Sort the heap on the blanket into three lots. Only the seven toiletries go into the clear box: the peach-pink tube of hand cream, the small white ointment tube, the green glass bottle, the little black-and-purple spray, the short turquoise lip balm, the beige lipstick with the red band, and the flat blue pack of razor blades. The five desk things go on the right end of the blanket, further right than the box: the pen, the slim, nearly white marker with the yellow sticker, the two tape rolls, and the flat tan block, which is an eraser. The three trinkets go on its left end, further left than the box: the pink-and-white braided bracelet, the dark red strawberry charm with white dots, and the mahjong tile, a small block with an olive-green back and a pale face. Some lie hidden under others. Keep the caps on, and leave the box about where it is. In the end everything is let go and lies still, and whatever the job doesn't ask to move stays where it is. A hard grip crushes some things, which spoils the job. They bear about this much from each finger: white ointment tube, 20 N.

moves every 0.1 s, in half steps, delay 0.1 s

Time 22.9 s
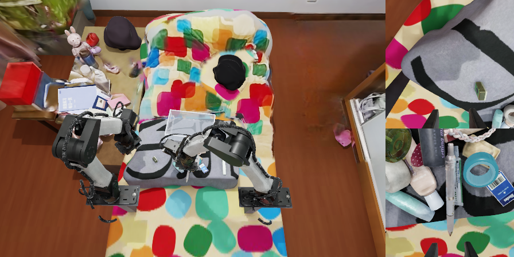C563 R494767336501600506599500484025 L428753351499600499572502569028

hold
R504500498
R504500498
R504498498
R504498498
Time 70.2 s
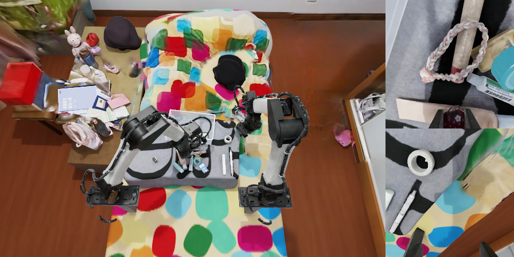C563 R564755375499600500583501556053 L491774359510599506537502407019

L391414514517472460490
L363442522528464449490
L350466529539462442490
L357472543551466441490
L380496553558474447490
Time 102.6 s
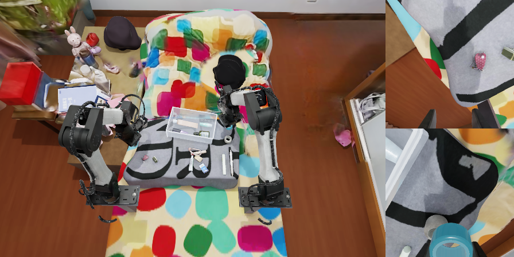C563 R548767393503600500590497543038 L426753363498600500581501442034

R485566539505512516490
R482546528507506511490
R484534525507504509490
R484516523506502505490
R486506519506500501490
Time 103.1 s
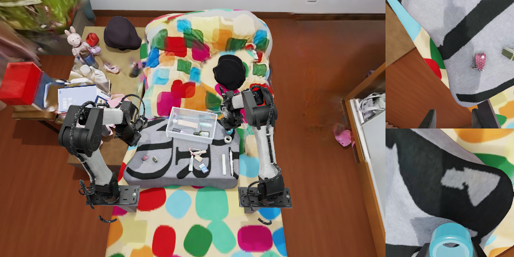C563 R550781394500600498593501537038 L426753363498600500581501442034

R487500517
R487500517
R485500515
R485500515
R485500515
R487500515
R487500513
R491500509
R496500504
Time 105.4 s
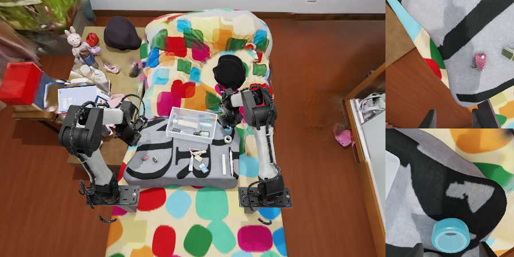C563 R548776398499600501593500537053 L426753363498600500581501442034

R465354425494512499500
R424394388496522500500
R392428371500532502500
R376468362504540502500
R370492367510548503500
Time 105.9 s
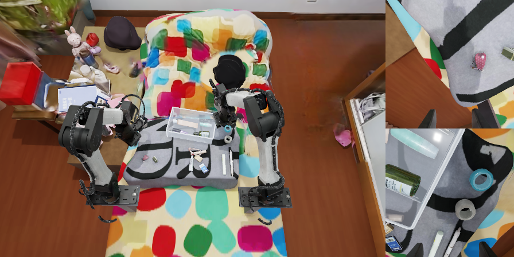C563 R537755386499600502595500532053 L426753363498600500581501442034

R378536372512554501500
R383570380514560499500
R379572406518560500500
R375572427520558504500
R416562455518550502500
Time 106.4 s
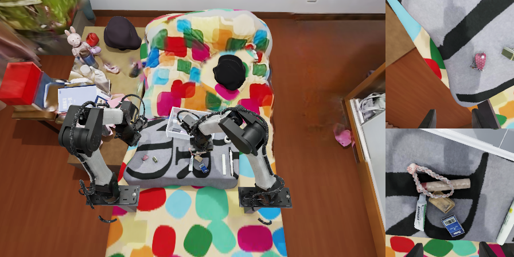C563 R508764353502600502600498509053 L426753363498600500581501442034

R446544485516542505500
R473520514514532505500
R490506527514522503500
R488502527514512501500
R486502525514504501500
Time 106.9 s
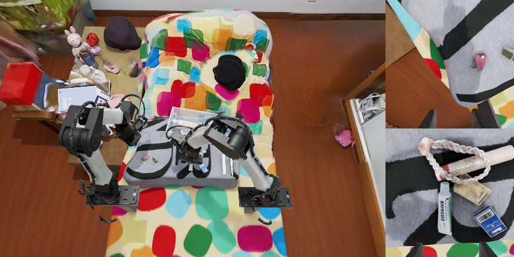C563 R499771345502600505600498491053 L426753363498600500581501442034

R490502525512502501500
R496502520512502499500
R497502516510502499500
R499502516510502499500
R499502514510500497500
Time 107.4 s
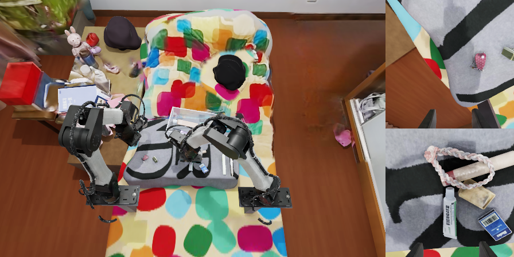C563 R498771347501600507599500490053 L426753363498600500581501442034

R501502514510500497500
R501502512508500497500
R499500508
R498500504
hold
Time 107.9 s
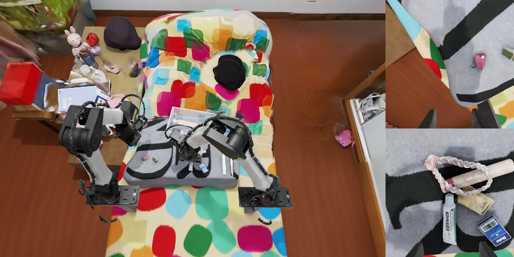C563 R498772349502599510599499489053 L426753363498600500581501442033

hold
hold
hold
R498508500498500502478
R496518502500500502478
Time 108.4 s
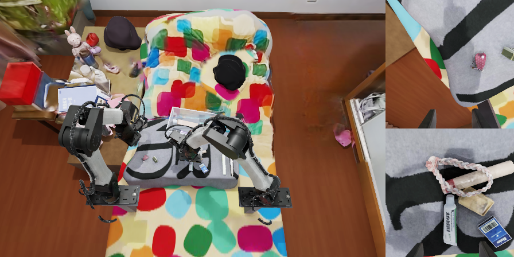C563 R498772349502599511599499490048 L426753363498600500581501442033

R494532503500500502488
R494542505
R494544505
R495542506
R497532506
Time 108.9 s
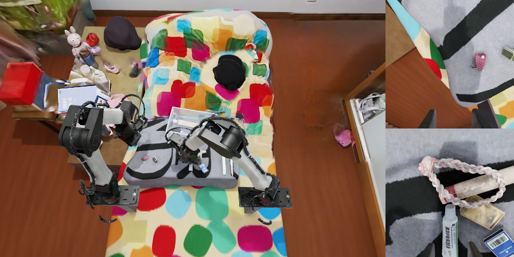C563 R498779349503599511599498490031 L426753363498600500581501442033

R497526506498500502500
R499514506
R498506504
hold
hold
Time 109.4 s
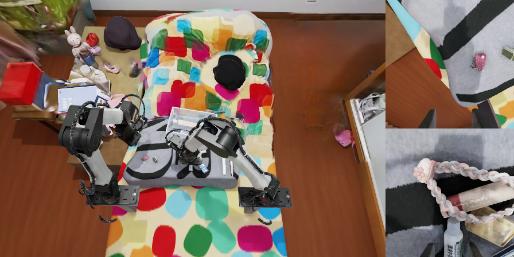C563 R498783349502599511599499490031 L426753363498600500581501442033

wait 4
R502500498498498502495
R502500498498500502495
R502500498498500500494
R504500498498500500494
R506500497498500500494
R506500497498500498494
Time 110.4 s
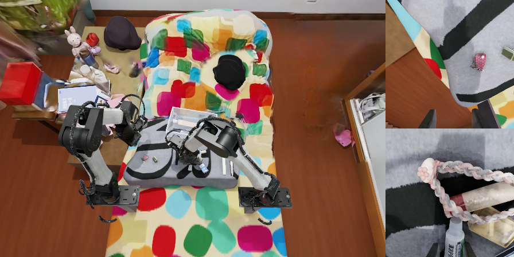C563 R497783349501599511599500490021 L426753363498600500581501442033

R506500499500500498494
R504500498500500498495
R504500498
R504500498
R504500498
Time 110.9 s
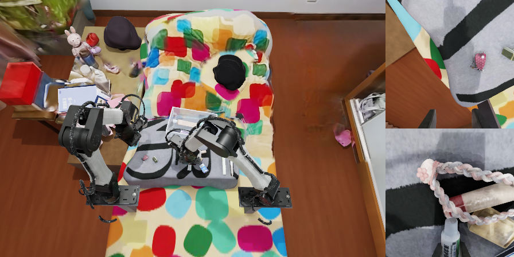C563 R497783349501599510599500490014 L426753363498600500581501442033

R504500498
R504500498
R504500498
R504500498
R504500498
R504500498
R504500498
R504500498
R504500498
hold
R504500498
R504500498
R504500500
R504500500
R496474504502500502500
R489448507503500506500
R497416514502494504500
R492384527503490506500
R499368560501460510500
R513368585495434508500
R528406616491398507500
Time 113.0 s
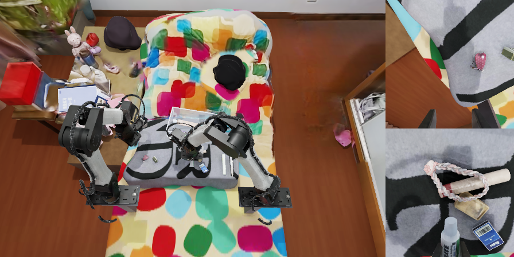C563 R501769352502600509600498498014 L426753363498600500581501442033

R528436634489370507500
R524460642491348509500
R522482643491336509500
R523512630491336507500
R525528626491340507500
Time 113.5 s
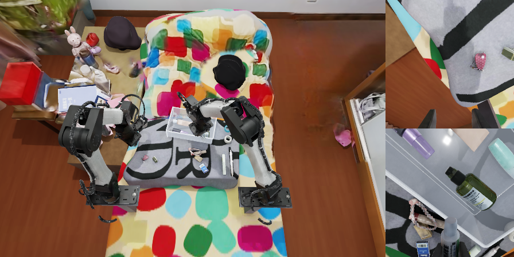C563 R509759380497600504578500562014 L426753363498600500581501442033

R511552605499370508500
R497572585505400512500
R491586539503434512500
R484592521505460514500
R478574520507478515500
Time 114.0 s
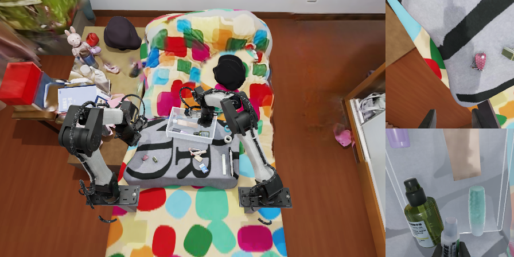C563 R516772394498600496527504596014 L426753363498600500581501442033

R476558520507488515500
R474538520507490511500
R472526519509492507500
R472516519509494507500
R476510522509496507500
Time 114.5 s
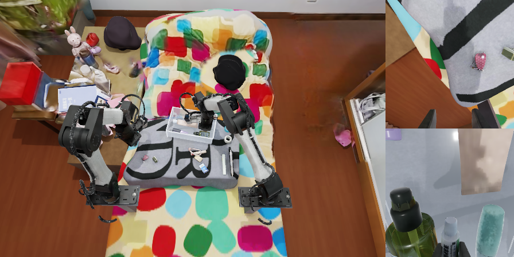C563 R516780394498600496521504598014 L426753363498600500581501442033

R476508522507496507500
R476508520507496507500
R476508520507496507500
R478506520507496507500
R479500518507496507500
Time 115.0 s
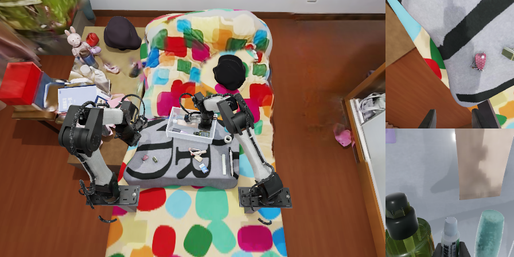C563 R515782395497600497520503598014 L426753363498600500581501442033

R483496514505498506500
R489496507
R494498501
R498502496
R499502494
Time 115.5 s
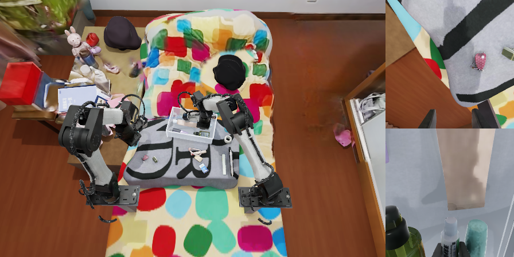C563 R513781398495600501519500598014 L426753363498600500581501442033

R501502494
R502502496
R502502496
R502502496
R502502496
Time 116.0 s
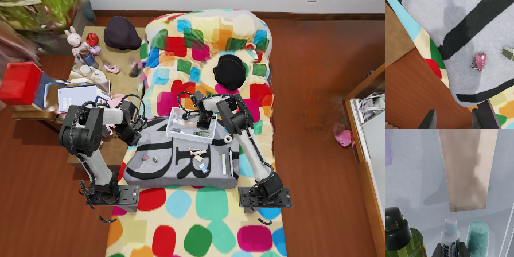C563 R513781397494600500519501598014 L426753363498600500581501442033

R504502496
R504502496
R504502498
R502502496500500500508
R502502498500500500508
R502502498500500500505
R502500498
hold
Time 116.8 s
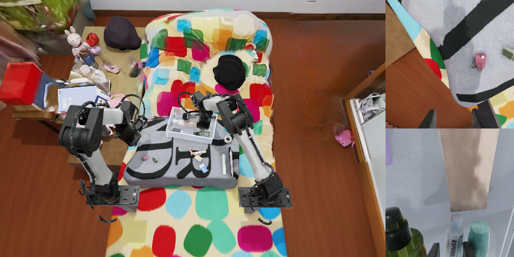C563 R513782397494600500519501598022 L426753363498600500581501442033

hold
R495458510504500502500
R490416521508500505500
R495380510504500504500
R500346500502500500500
R499334468496506504500
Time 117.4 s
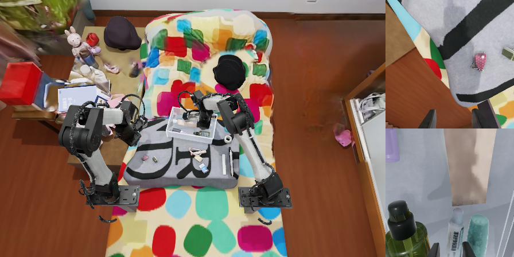C563 R513777397494600500519501598022 L426753363498600500581501442033

R498344436493512507500
R492388386495526514500
R481424355502540522500
R478458337512554523500
R467474352525564528500
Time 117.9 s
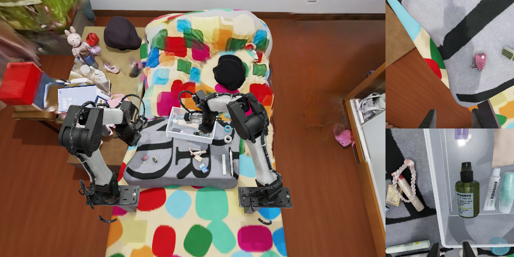C563 R515758375492600495528507596022 L426753363498600500581501442033

R458496389531566531500
R455514422533564533500
R464542473526552524500
R476560506519542516500
R475548536517530515500
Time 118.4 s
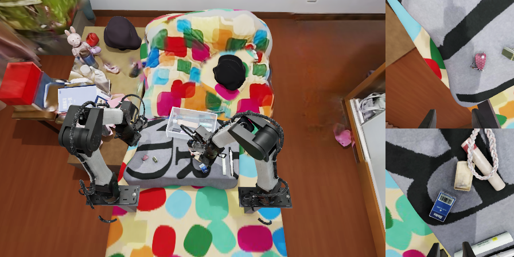C563 R515765344486599502550506587022 L426753363498600500581501442033

R483542536515522509500
R487516535515516507500
R487500535515512507500
R479490540517508507500
R472488545519506506500
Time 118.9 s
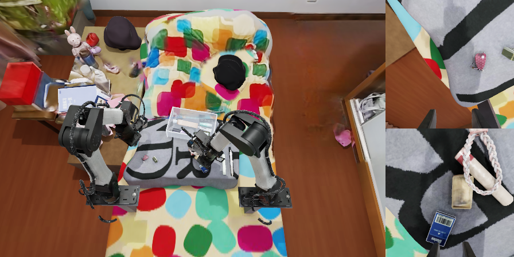C563 R512773346481598507558505581022 L426753363498600500581501442033

R476488542516506505500
R479490538514506503500
R479488536512506503500
R481488534512506503500
R483488532512506503500
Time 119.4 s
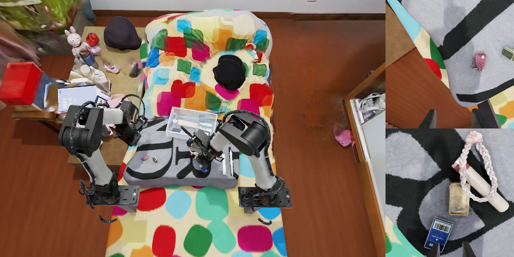C563 R511773347480598509558504581022 L426753363498600500581501442033

R485488529512506503500
R486490525510506503500
R489492517506504501500
R493494511
R496496504
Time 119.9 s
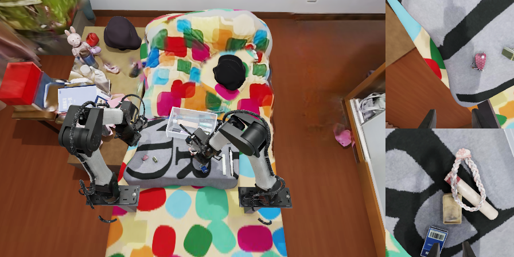C563 R510772351479597514560501580022 L426753363498600500581501442033

hold
R504502496
R504502496
R504502496
R504502496
R502500496
R504502496
R504502496
R504502496
R500510498500500500516
R498518500502500502516
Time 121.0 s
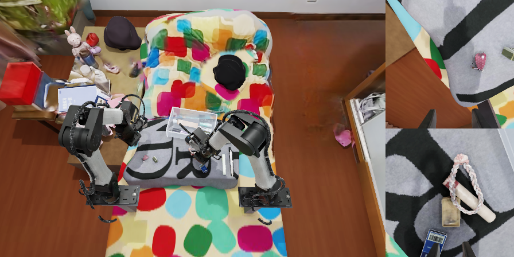C563 R509771352479597515561501580022 L426753363498600500581501442033

R496532502502500502508
R493544507
R491548509
R487544511504500504500
R481532516505500506500
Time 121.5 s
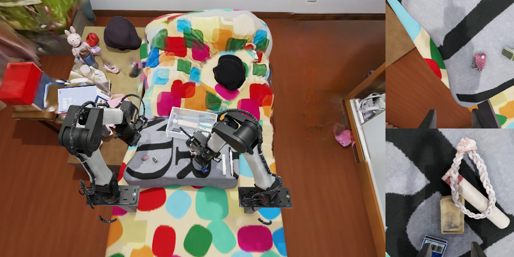C563 R511779350481597513560501580037 L426753363498600500581501442033

R480522520507500507500
R481512518506500505500
R487506513505500506500
R487502511
R489500511
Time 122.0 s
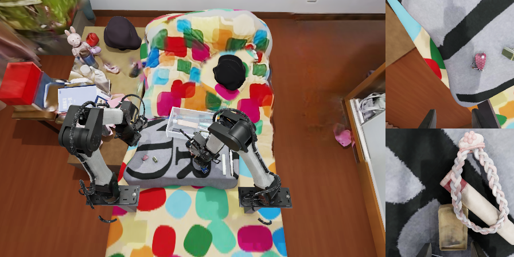C563 R510783350481597513560501580037 L426753363498600500581501442033

R489500511
R491500509
R491502509
R491500509
R493500507
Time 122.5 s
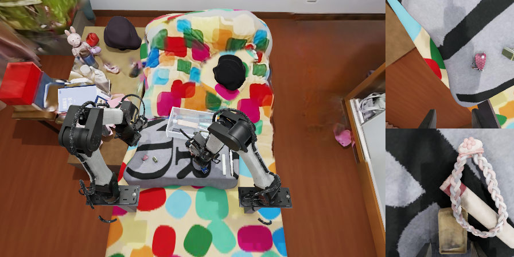C563 R509783351480597514560501580037 L426753363498600500581501442033

R496500504
hold
hold
hold
hold
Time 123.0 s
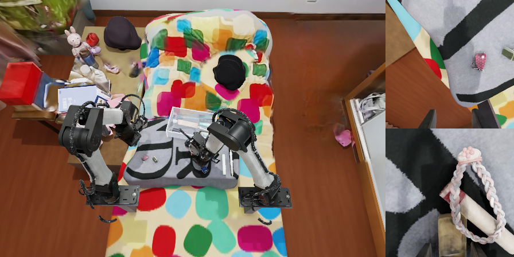C563 R508783352479597515560501580037 L426753363498600500581501442033

R502500500500500498462
R502500500500500498462
R502500500498500498477
R502500498498500500477
R502500498498500500477
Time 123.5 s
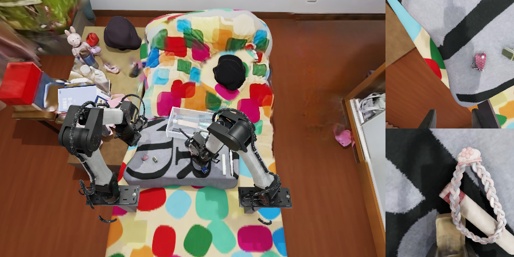C563 R508783352479597515560500580023 L426753363498600500581501442033

R502490496500500500490
R498480496502500504490
R501462492
R505444486
R527418492500508500490
R548402500498516498490
R596418518496534496490
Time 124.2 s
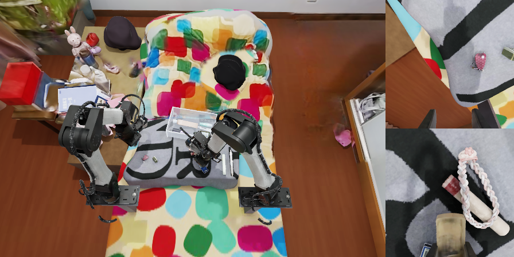C563 R509777351478596516561500580023 L426753363498600500581501442033

R639444532494552495490
R669490548496566496490
R667518554498568498490
R627534549504556502490
R587544549510542503490
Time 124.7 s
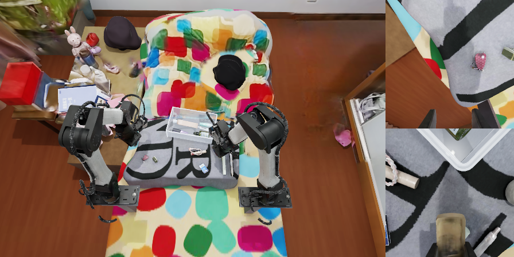C563 R536771360486597520585501553023 L426753363498600500581501442033

R543550534510524503490
R518548525510512503490
R508536517508506501490
R505528516508506501490
R499514512506504501490
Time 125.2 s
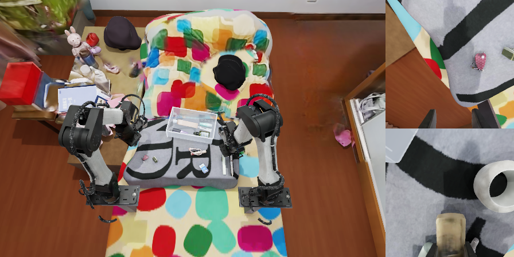C563 R544781363489597522591501542023 L426753363498600500581501442033

R495506508504502502490
R495500510
R497498510
R499498510
R499496508
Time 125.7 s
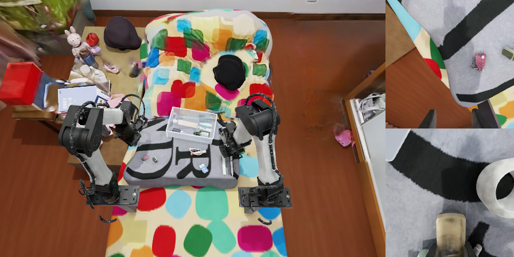C563 R544783363488597522591501542023 L426753363498600500581501442033

R499496508
R499496508
R499496508
R499498506
R500498504
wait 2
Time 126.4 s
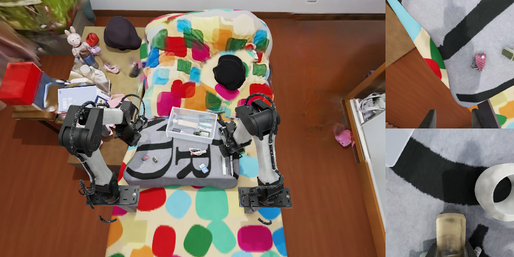C563 R543783364488597523591501541023 L426753363498600500581501442033

hold
hold
R502500500502500498516 L500500500500500500517
R502500500502500498516 L500500500500500500517
R502500500500500498514 L500500500500500500509
hold
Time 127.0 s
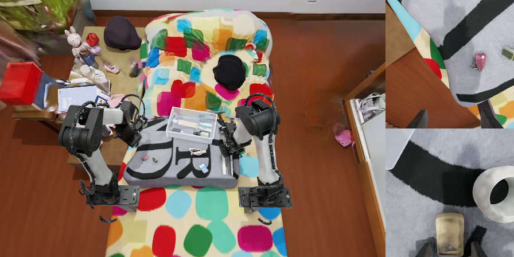C563 R543783365488596524591501541038 L426753363498600500581501442050

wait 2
R498476502500500500500 L507508489498504500500
R499450506502500502500 L514518481496508500500
R522400500492500503500 L563524490500528498500
R547358492480502504500 L607530503506546497500
R600352477463502491500 L661538504507566491500
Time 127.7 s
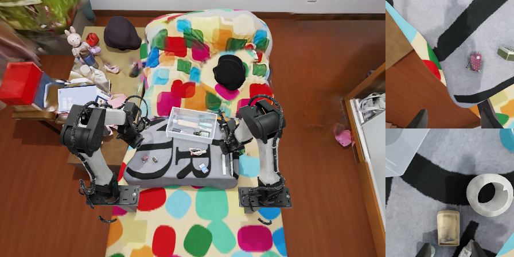C563 R544774367488596526592500540038 L431755361498600499577501436050

R639366462448498476500 L690540510511576485500
R613414438444492479500 L704536518512582481500
R577450417444486485500 L710534518510584479500
R531490423457482490500 L701532507504586482500
R504508453473480494500 L694532493499588484500
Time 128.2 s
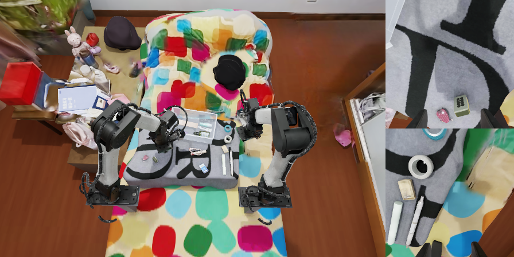C563 R564754368497600509594499534038 L468763361502600503533502406050

R496506480486486497500 L678528487495584486500
R497506490490490499500 L661524482493580489500
R497502490492492499500 L607518481489560493500
R497500490492492499500 L559514481488542497500
R497500488492492499500 L516512479488524501500
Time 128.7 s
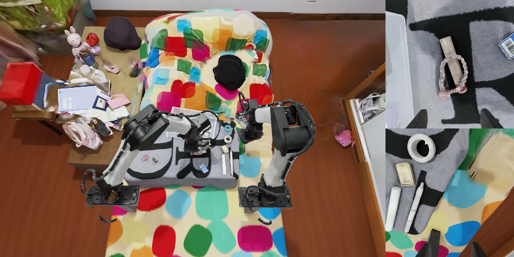C563 R564755365499600503593500538038 L502767362512599503486505401050

R497500488492492499500 L498510482488514503500
R497500488494494501500 L506510495498510500500
R497500490496496500500 L517512509506506499500
R499500494 L517512511506506497500
L515510513506504497500
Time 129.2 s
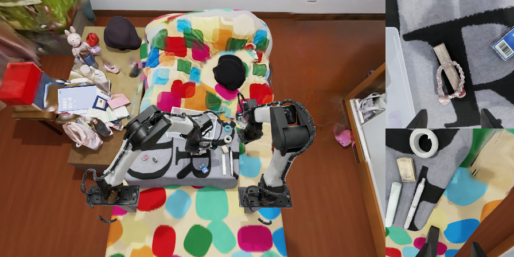C563 R564754364499600501591501540038 L503768362511599502479504402050

L513508509
L513508507
L515508507
L512508505
L512506505
L508504501
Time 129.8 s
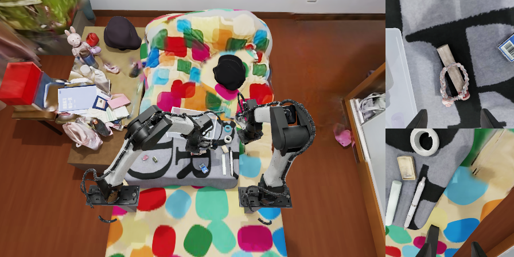C563 R564754364499600500591501541038 L504769363511599503479505402050

L506500501
hold
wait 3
L502510500
L504518502
L506532501500500498500
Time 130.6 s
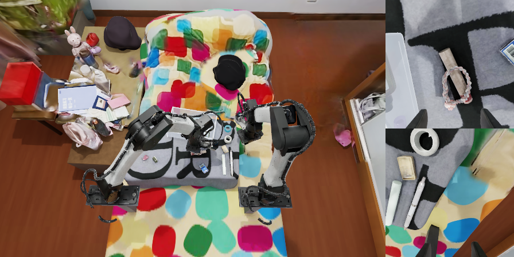C563 R564754364499600500591501541038 L505770363512599503478506403050

L508542501
L508546499
L510544497
L510534497
L510526499
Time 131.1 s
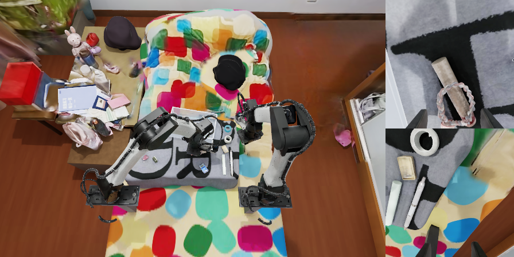C563 R564754364499600500591501541038 L505779363511599503477505403050

L510514501500498498500
L506508499
L504502500
L500500498
hold
